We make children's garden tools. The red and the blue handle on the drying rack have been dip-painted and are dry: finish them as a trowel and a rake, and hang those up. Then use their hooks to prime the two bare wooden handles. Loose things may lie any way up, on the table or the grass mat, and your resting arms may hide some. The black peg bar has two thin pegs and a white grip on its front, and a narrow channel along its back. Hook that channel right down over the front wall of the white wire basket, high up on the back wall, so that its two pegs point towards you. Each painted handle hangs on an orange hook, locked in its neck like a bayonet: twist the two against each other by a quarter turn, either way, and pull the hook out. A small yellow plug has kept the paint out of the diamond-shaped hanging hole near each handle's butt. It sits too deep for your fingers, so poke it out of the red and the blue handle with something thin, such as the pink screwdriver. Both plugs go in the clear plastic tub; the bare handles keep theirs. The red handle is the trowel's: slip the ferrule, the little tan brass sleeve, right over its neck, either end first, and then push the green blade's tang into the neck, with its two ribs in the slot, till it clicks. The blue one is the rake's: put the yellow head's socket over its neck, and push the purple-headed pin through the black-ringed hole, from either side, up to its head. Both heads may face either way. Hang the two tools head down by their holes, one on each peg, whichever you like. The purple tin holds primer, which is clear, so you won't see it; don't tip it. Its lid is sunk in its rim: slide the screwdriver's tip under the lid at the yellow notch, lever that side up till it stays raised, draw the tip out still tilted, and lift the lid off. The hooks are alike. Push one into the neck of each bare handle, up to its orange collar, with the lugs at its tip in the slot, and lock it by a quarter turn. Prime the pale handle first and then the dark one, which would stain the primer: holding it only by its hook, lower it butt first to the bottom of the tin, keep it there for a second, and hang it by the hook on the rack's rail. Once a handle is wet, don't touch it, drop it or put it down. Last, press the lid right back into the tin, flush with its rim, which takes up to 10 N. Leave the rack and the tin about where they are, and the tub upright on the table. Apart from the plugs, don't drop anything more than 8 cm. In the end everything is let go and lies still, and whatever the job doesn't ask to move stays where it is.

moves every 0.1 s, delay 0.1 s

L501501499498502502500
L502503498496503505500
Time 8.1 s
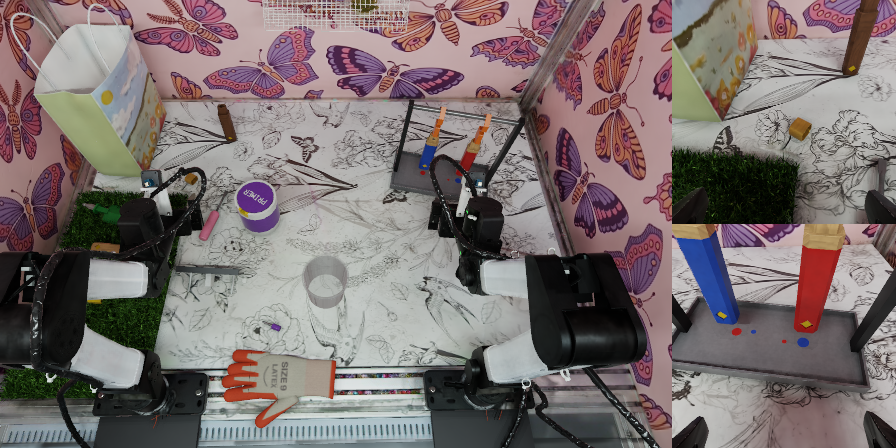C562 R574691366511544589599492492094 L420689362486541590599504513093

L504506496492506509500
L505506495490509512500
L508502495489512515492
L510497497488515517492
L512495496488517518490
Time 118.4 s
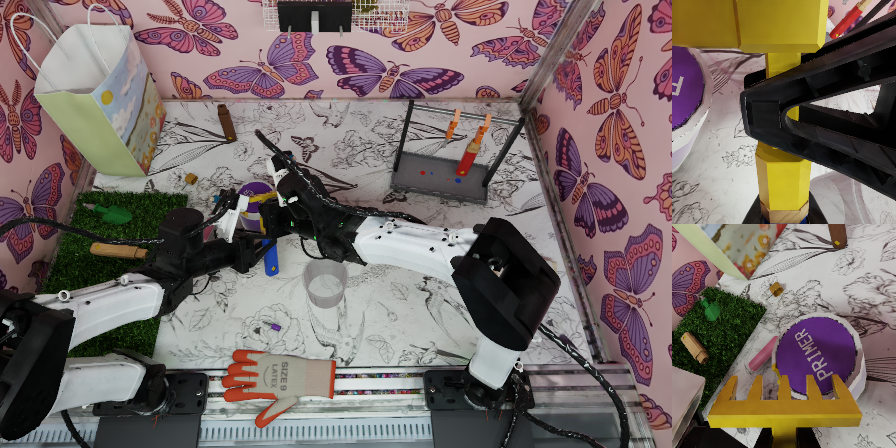C562 R473673352438555555578538550026 L472682335574544551567444451020

R496496499501500502500 L501504497498501500490
R496496499 L500504497
R496496499 L500504497
R495496499 L500504497
R495496499 L501504497
R496496499 L501504497
R496496499 L501504498
R497496499 L500503498
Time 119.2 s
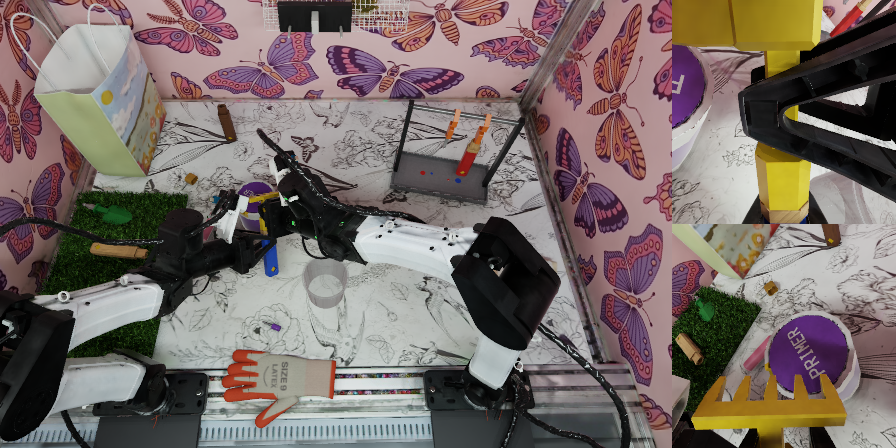C562 R473674352438556555578538550026 L471682335574544551567444451020

R497496499 L500503498
R497496500 L501503498
R497497500 L501503498
R497497500 L501503498
R497497500 L501503498
R498497500 L501503498
R498497500 L501503498
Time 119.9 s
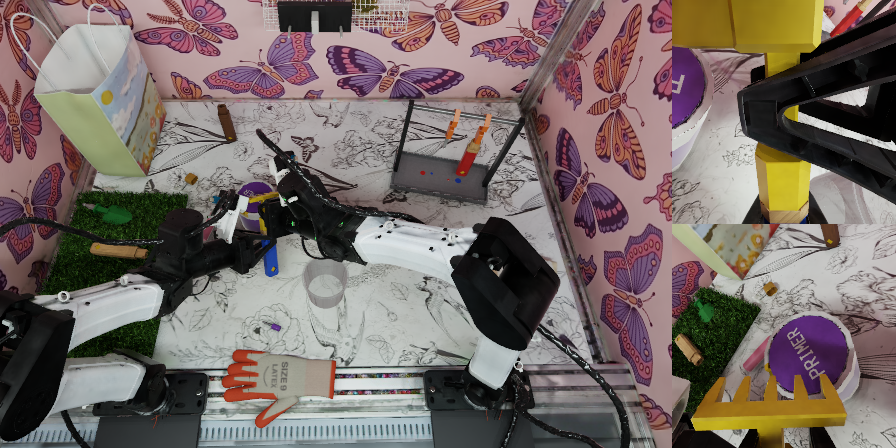C562 R473674352438555556578538549026 L471682335574544551566444451020

R498497500 L500503499
R498497500 L500503499
R498497500 L499503500
R499497500 L499502500
R499496500 L499502500
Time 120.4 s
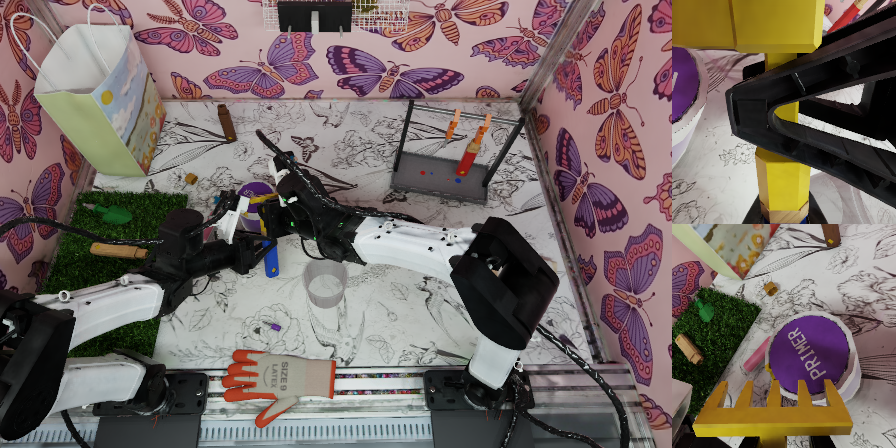C562 R472674352438555555578538550026 L472682334576543549565443450020

R500497501 L499502501
R500497501 L499503501
R505496498 L498503501
R510495495500500499500 L498503501
R519490491500499497500 L498503501
R527484487500498494500 L498502501
R530483475501494489500 L497502502
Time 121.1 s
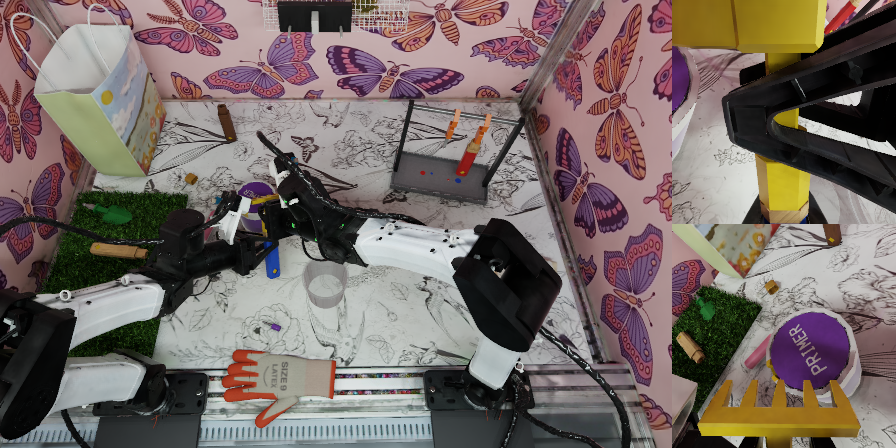C562 R474673350438557554578537550026 L473682334576543548564443449020

R529484468502490486500 L497503502
R525490461503488483500 L493503501496498500490
R521494459504486482500 L490502499493499499490
R517494461505485483505 L486500497490500498490
R516493463506485483505 L486498492487502496490
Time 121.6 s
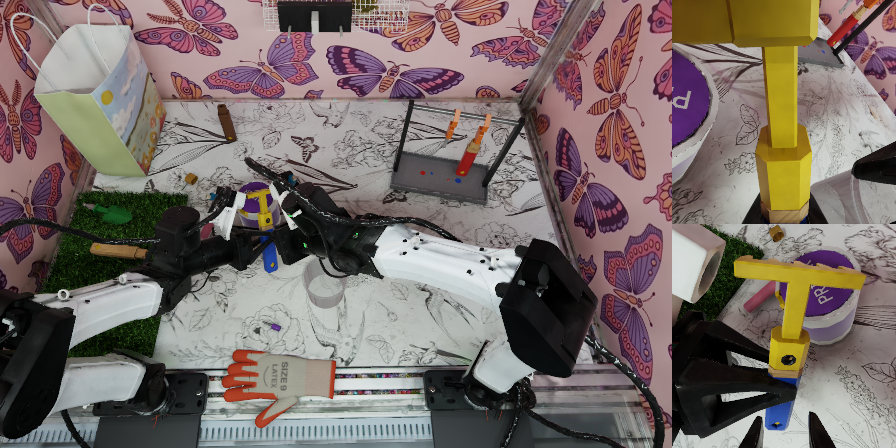C562 R481673333444571542574522563028 L469680337574541553566443451020

R512493464507485484505 L480495491486501494490
R507491465508485485500 L474494491486499493490
R501488471509487488500 L468497494488496494490
R496485477509489490500 L467498496490494495490
R493486485509491493500 L471501496491494496490
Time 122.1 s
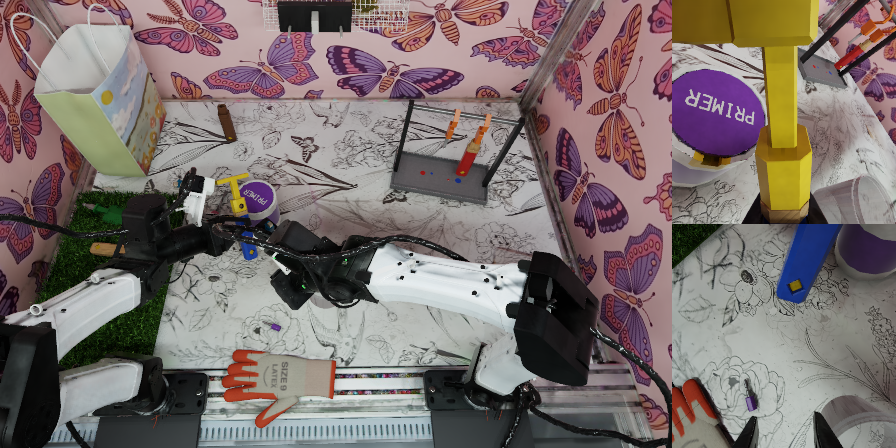C562 R482678314454584529560506580032 L456674342571539558567437461020

R492493486507492491500 L471505499493492498490
R491501484505492489500 L470508502495490500490
R491501485505493490500 L471510503496489501490
R492503485504492490500 L469514507498487503490
R494505486503492488500 L467518510499485505490
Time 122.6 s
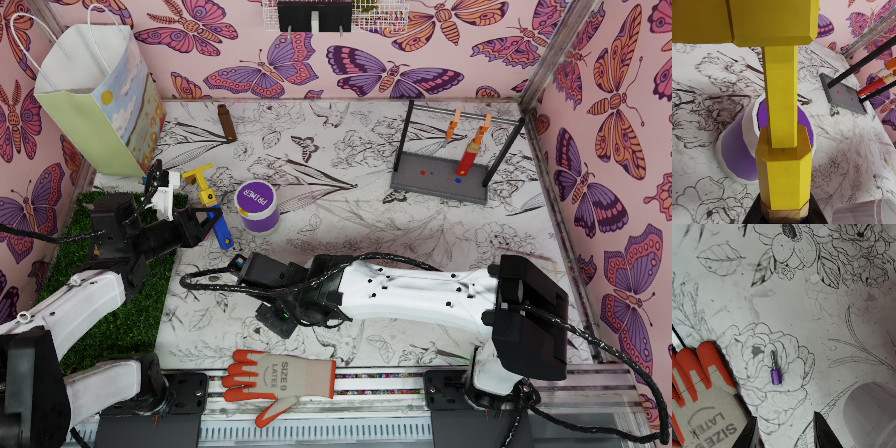C562 R478683303465591522547497588032 L444673346560539570573437472020

R494499494503494492500 L476520506497488504490
R496500499502495492506 L479526504495489504490
R499501502501495492506 L480527503495489504490
R498503506500495492500 L481527502495489503490
R499505507498494491500 L484527499494491502490
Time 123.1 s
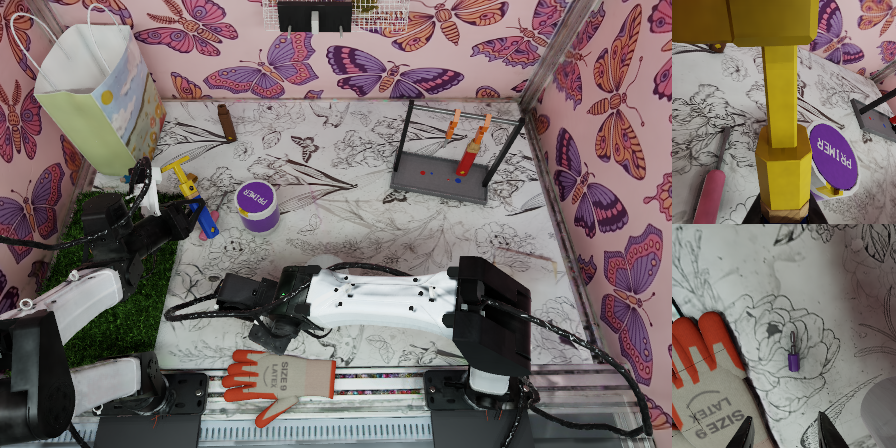C562 R477689298479596516538492592037 L435677352546539580580443482020

R500505508497494492500 L490523497494493501490
R500503509496494492500 L492521495494495500490
R499502511497495494500 L496520493493497500490
R499500513497497495500 L499520491493498499490
R499498513498498497500 L501519490492499498490
